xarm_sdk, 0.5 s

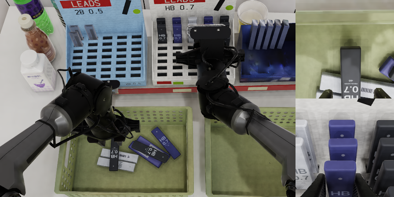R 526 -11 122, 88 6 -46, 7 -100 0, 19. L 293 192 64, -3 0 -100, 9 -100 0, 31. Camera -3 -3 879, 44 14 -89, 10 -99 -10
right.set_servo_cartesian([525.5, -10.6, 122.2, -179.9, -62.5, 4.0])
right.set_gripper_position(165)
left.set_servo_cartesian([293.4, 192.2, 63.7, 179.9, 1.5, 5.3])
left.set_gripper_position(262)

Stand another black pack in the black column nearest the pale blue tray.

right.set_servo_cartesian([525.5, -10.6, 122.1, -179.8, -62.5, 3.9])
right.set_gripper_position(69)
left.set_servo_cartesian([312.3, 193.9, 40.9, 178.9, 1.3, 5.1])
